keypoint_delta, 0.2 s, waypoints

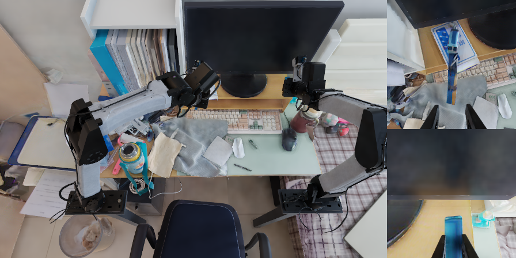R 383 711 598, -2 64 77, 100 1 1, 20. L 8 649 490, 15 79 59, 97 0 -25, 33. Camera 895, -1 88 48, 100 1 0

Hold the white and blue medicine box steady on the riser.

R500511509504502499495502498 L500500500504500499495500501
